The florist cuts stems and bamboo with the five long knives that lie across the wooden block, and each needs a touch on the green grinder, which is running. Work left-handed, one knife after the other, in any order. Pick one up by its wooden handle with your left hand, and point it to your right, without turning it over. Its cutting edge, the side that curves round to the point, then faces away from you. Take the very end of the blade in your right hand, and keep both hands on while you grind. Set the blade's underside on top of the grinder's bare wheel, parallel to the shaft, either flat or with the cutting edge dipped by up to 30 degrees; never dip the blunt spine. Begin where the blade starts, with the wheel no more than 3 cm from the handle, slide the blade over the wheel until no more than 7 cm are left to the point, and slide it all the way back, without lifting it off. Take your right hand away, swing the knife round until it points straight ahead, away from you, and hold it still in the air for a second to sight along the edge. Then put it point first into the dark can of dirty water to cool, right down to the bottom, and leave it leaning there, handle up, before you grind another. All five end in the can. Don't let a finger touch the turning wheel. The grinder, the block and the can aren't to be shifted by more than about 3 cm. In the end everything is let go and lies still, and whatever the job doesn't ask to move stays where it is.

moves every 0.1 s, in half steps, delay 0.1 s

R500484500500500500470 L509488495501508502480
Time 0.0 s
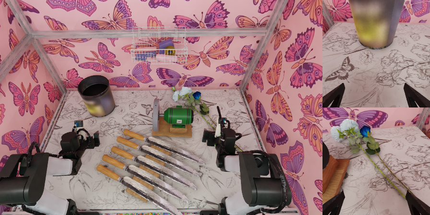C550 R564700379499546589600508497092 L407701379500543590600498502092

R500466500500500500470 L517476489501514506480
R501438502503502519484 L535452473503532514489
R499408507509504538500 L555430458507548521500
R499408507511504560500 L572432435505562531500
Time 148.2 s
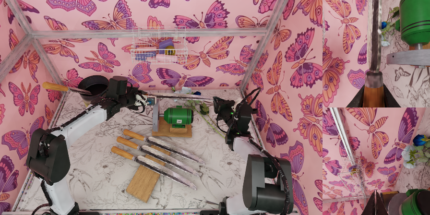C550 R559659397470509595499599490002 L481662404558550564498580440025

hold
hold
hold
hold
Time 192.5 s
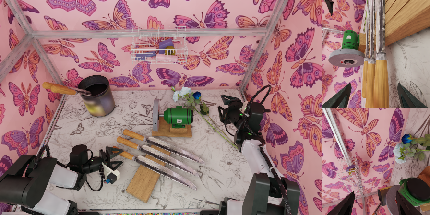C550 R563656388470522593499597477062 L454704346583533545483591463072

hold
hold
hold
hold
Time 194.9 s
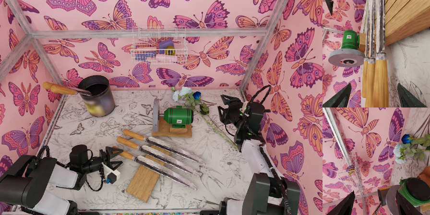C550 R563656388470522593499597477062 L454704346583533545484591463072

hold
hold
hold
hold
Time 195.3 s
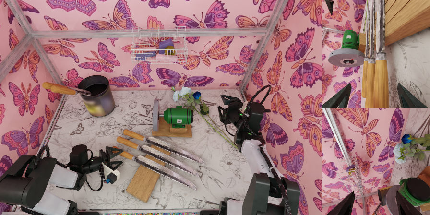C550 R563656388470522593499597477062 L454704346583533545484591463072

hold
hold
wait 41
L508498516500494500500
L517498532502490499500
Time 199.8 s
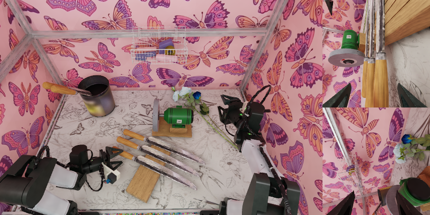C550 R563656388470522593499597477062 L453704346583533545483591463072

L527504540500488500500
L538508543497490499500
L542508541497494499500
L543510534497498499500
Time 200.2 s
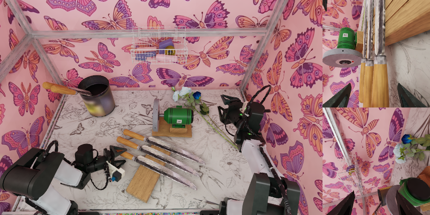C550 R563656388470522593499597477062 L457706349581536547483590461072

L537514524496500500500
L534516514496502500500
L523510510
L514502511
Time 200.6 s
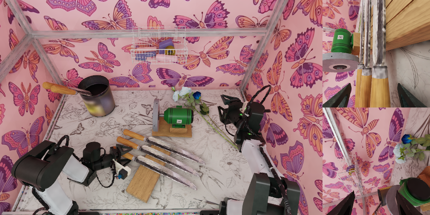C550 R563656388470522593499597477062 L463710351581539544480589458072

L508496512
L508494512
L508494512
L507494510
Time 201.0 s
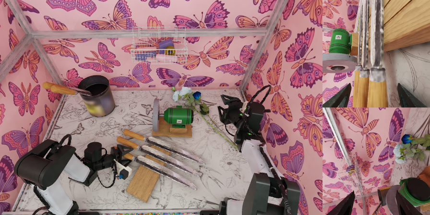C550 R563656388470522593499597477062 L464710351581539544480588458072

L506496508
L504498503
hold
hold
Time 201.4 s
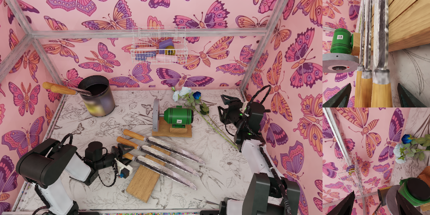C550 R563656388470522593499597477062 L464710352581538545482589458072

hold
hold
hold
hold
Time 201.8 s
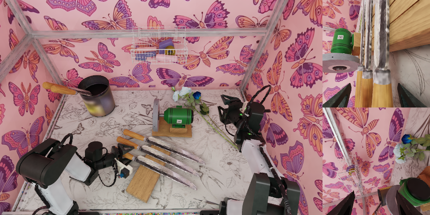C550 R563656388470522593499597477062 L464709352581537545482589458072

hold
hold
hold
hold
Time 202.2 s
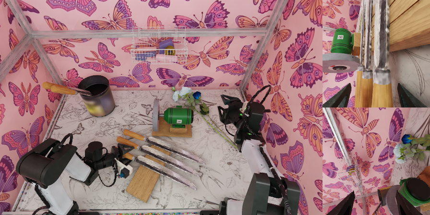C550 R563656388470522593499597477062 L464709352581537545482589458072

hold
hold
hold
hold
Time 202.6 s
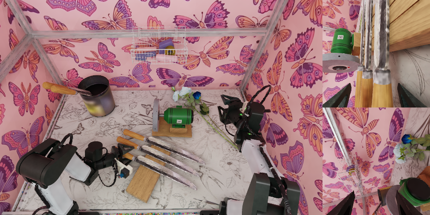C550 R563656388470522593499597477062 L464709352581537545482589458072

hold
hold
hold
hold
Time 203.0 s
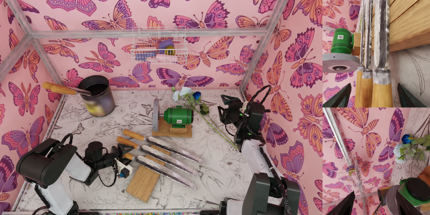C550 R563656388470522593499597477062 L464709352581537545482589458072

hold
hold
hold
hold
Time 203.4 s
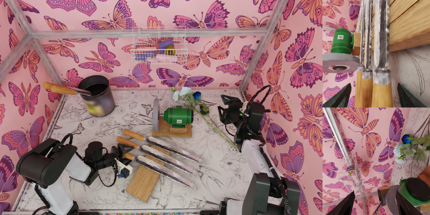C550 R563656388470522593499597477062 L464709352581537545482589458072

hold
hold
hold
hold
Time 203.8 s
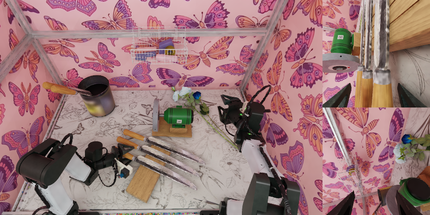C550 R563656388470522593499597477062 L464709352581537545482589458072

hold
hold
hold
hold
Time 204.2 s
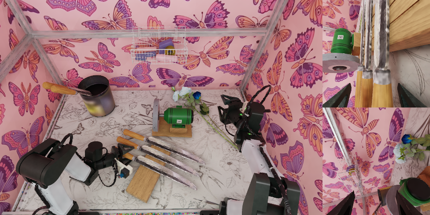C550 R563656388470522593499597477062 L464709352581537545482589458072

hold
hold
hold
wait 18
L499508498500500500477
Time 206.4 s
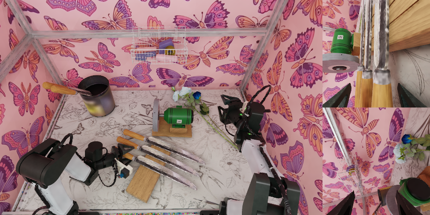C550 R563656388470522593499597477062 L464709352581538545482589458072

L497516495500500500477
L497512495500500500460
L498502496504500498460
L499490503505500497464
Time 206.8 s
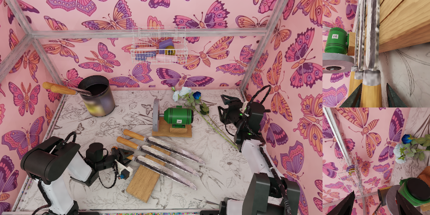C550 R563656388470522593499597477062 L464713351581540543481587456037

L500492500504500498477
L500492500504500498477
L500492500504500498477
L499486494492500493490
